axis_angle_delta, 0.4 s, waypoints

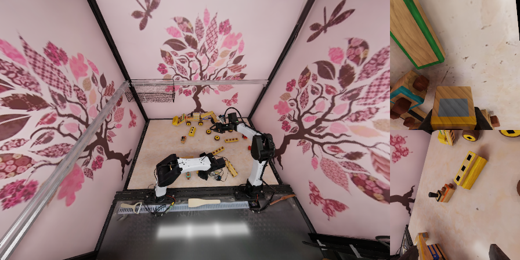R 454 -100 163, 25 83 -49, 30 -55 -78, 68. L 127 12 58, 14 16 -98, -89 45 -5, 31. Camera -140 80 871, 64 -3 -77, -4 -100 0

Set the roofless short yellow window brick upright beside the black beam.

right position: 0.1 0.0 -0.1; rotation: -0.09 0.53 -0.84 0.2; gripper: 6.7
left position: -1.1 1.5 -2.6; rotation: 0.77 0.15 -0.62 5.5; gripper: 0.0
